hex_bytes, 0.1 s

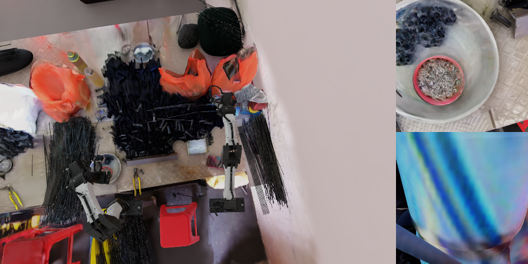R 189 1352 538, 16 87 46, 46 -48 75, 84. L -534 1282 104, 4 97 24, 99 0 -17, 93. Camera 1419, 0 96 26, 100 0 0

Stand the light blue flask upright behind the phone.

8007EB80D81D8077F2888800800800800800800005
